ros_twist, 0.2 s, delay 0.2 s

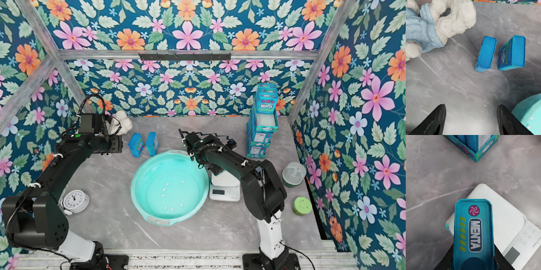R 367 -142 116, 37 -40 -84, -81 -59 -7, 33. L 412 301 193, 57 -3 -82, 1 -100 3, 61. Camera -112 -61 905, 63 -1 -78, -1 -100 0

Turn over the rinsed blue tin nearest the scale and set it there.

right_twist: {linear: {x: -0.003, y: -0.001, z: 0.003}, angular: {x: 0.02, y: 0.01, z: 0.00}}
right_gripper: {position: 0.023}
left_twist: {linear: {x: 0.000, y: -0.001, z: -0.002}, angular: {x: 0.00, y: 0.00, z: 0.00}}
left_gripper: {position: 0.060}
